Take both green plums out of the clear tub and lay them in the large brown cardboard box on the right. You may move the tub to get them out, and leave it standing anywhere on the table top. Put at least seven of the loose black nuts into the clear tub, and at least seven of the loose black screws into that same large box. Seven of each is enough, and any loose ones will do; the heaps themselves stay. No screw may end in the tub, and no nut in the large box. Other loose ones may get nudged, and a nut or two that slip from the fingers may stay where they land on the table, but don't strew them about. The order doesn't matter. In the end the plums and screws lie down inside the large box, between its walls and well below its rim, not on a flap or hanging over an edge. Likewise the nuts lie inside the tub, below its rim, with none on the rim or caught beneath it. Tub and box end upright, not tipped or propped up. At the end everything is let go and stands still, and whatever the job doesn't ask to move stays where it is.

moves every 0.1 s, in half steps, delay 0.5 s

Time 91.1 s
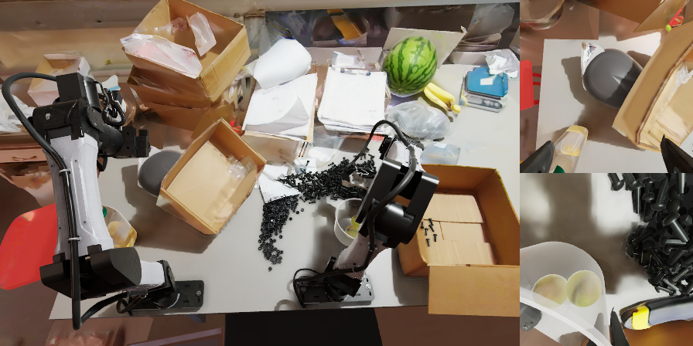C556 R571703348490598483570519569005 L413641364496588548600501506092

R496496504504500504496
R496496504504500504496
R496496506506500504496
R496498506506500504496
R496498506506500504496
R496496506506500504496
R496496504504500504496
R496496504
R496496506506500504496
R498498506506500504496
R498496506506500504496
R496496504
R496502504
R498506506
R496510504
R496512502
R494516500
R494518500
R500500500500500500496
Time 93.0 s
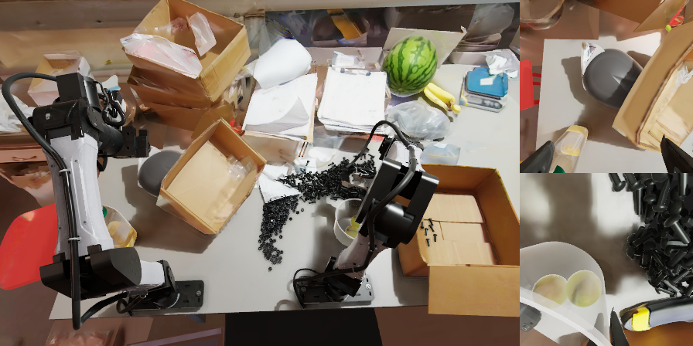C556 R571703348490598484570519569005 L413641364496588548600501506092

hold
hold
R502498500
R502496500
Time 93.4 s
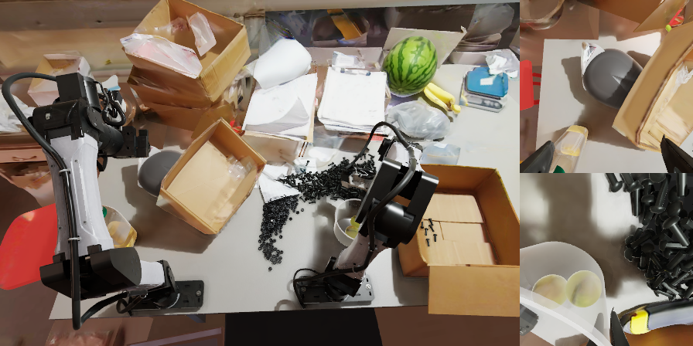C556 R571704348490598484570518570005 L413641364496588548600501506092

R502494502
R504492502
R504490502
R504488504
R504486504
R504486504
R504486504502500500540
R506488506502500498540
R506488508504500498528
R506488508504500498505
R506488508
R506488508
R506488508
R506488508
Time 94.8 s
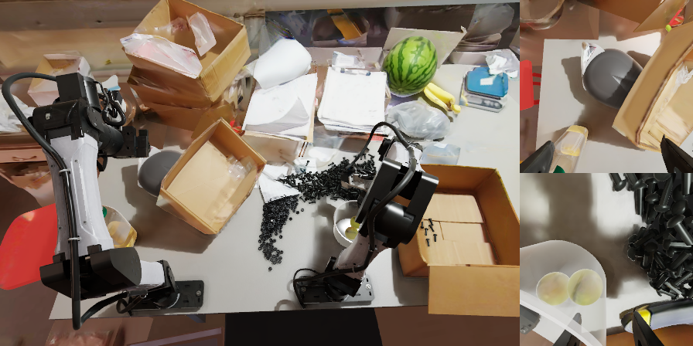C556 R571704348490598484570519569045 L413641364496588548600501506092

R513448517514520499500
R523408525524538497500
R521396529532566500500
R511408525536586504500
